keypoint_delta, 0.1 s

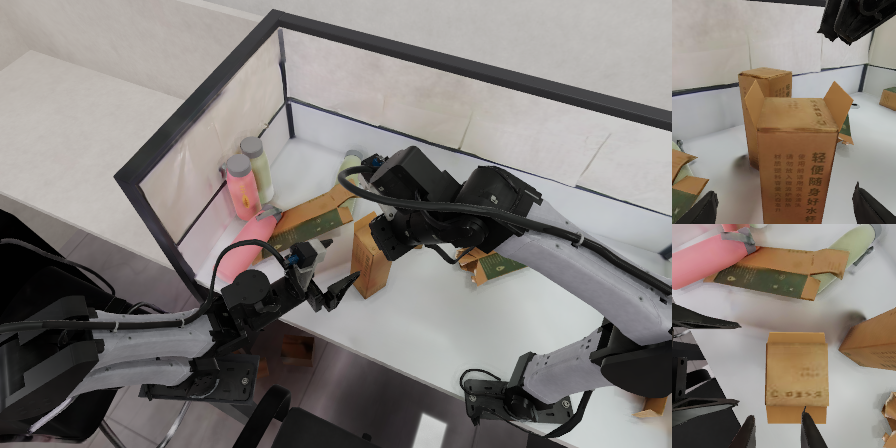R 80 568 353, -31 84 45, 82 -1 58, 24. L 10 663 347, 82 2 58, 58 0 -82, 79. Camera 845, 0 84 54, 100 0 0

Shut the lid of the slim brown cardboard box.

done
